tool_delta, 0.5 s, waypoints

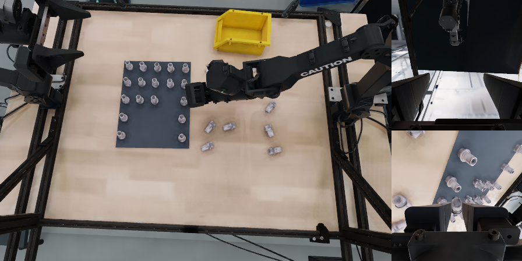R 12 680 305, -64 73 23, -75 -54 -38, 15. L -212 406 305, 100 4 -4, 4 -1 100, 80. Camera 768, 1 96 28, 100 -1 0

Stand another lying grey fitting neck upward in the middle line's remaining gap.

R490524510506511542485 L500500500
